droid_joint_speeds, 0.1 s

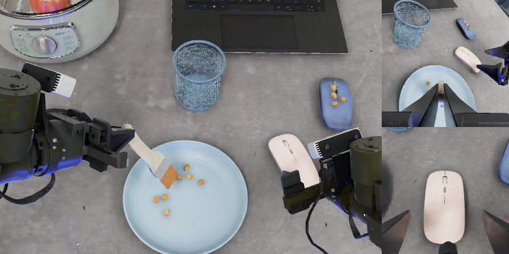R joints 13 74 29 1 -5 -6, 325 -212 54, 66 24 -72, 34 -94 0, 79. L joints -29 73 54 -17 21 -14, 305 65 194, 47 -67 -57, -54 -73 42, 4. Camera 5 3 727, 51 -4 -86, -1 -100 3

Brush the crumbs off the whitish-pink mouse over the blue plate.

[0.00, -0.01, 0.01, -0.01, 0.00, 0.00, 0.09, 0.00, 0.00, 0.00, 0.00, 0.00, 0.00, 1.00]
